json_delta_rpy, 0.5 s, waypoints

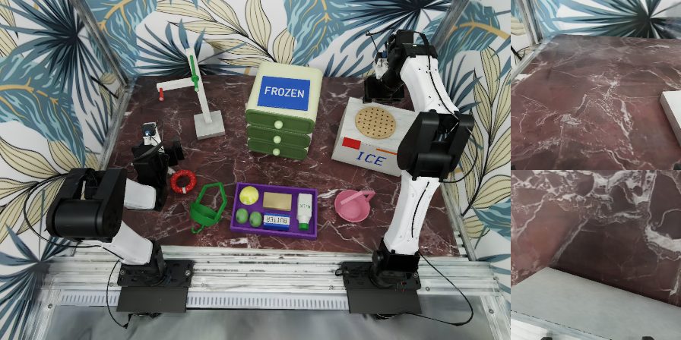R 507 -341 146, 31 1 -95, -1 -100 -1, 50. L 381 335 101, 93 19 -30, 19 -98 -4, 89. Camera -127 11 844, 48 3 -88, 1 -100 -2

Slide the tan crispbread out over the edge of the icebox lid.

{"right": {"position": {"x": -35.1, "y": 4.5, "z": -5.0}, "rotation": {"roll": -0.5, "pitch": -0.7, "yaw": 0.7}}}
